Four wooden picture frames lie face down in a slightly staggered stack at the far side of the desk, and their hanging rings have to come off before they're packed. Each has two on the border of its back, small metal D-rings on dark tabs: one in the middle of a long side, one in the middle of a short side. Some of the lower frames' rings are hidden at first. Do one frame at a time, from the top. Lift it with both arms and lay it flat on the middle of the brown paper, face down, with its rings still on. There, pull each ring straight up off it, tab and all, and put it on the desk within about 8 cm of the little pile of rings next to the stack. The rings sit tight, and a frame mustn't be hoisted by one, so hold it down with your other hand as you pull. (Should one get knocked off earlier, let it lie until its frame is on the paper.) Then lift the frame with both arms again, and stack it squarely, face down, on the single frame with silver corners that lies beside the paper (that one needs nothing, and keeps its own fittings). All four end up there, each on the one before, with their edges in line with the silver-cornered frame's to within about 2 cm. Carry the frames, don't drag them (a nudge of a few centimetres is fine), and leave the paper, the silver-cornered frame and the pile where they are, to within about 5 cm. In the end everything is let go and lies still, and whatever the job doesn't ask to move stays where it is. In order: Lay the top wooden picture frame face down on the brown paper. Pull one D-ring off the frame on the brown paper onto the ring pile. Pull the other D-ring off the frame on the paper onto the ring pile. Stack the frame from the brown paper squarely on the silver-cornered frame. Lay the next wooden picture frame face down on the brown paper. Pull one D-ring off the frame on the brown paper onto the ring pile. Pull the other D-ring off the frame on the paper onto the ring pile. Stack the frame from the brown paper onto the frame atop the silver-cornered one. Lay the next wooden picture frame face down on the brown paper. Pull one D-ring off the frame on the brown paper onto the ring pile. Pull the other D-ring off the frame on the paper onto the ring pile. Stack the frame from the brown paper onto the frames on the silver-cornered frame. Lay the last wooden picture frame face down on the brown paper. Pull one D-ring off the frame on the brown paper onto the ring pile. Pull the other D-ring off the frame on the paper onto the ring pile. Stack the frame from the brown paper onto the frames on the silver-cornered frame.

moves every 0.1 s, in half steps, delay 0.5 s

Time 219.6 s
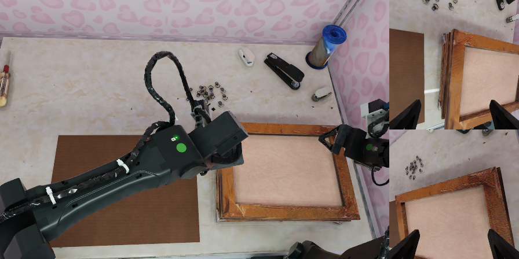C564 R600667325471583547590540484091 L529669317537586537590458508091

done
